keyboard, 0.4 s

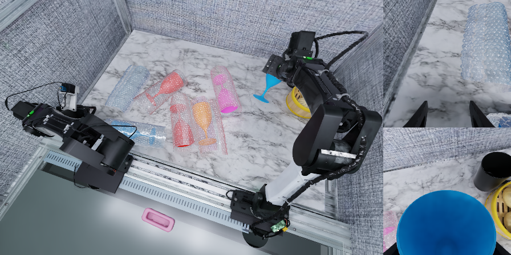R 346 536 511, 21 73 65, 89 13 -43, 80. L -418 606 378, 11 63 77, 99 -1 -13, 50. Camera 710, 0 90 44, 100 0 0

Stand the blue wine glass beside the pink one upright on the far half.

R> d2 r10 w44 i10 q5 l5 x14 L> x1
